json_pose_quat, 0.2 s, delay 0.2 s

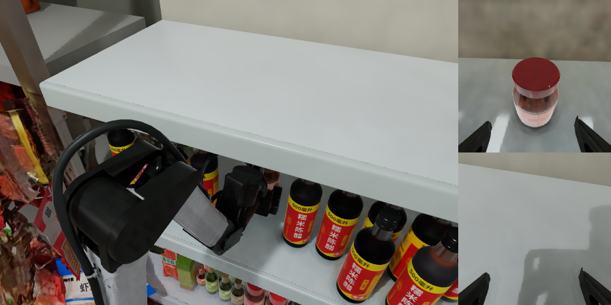R 274 -275 419, 85 -1 -52, 0 -100 2, 92. L 412 55 91, 92 -20 -34, -22 -98 0, 85. Camera -132 39 638, 76 12 -64, 16 -99 0
{"right": {"position": [0.274, -0.275, 0.419], "rotation": [0.006, 0.872, 0.004, 0.489], "gripper": 0.092}, "left": {"position": [0.412, 0.055, 0.091], "rotation": [0.064, 0.813, -0.088, 0.571], "gripper": 0.085}}

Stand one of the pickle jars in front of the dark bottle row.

{"right": {"rotation": [0.007, 0.872, 0.005, 0.489]}, "left": {"position": [0.411, 0.056, 0.081], "rotation": [0.059, 0.820, -0.093, 0.562], "gripper": 0.086}}
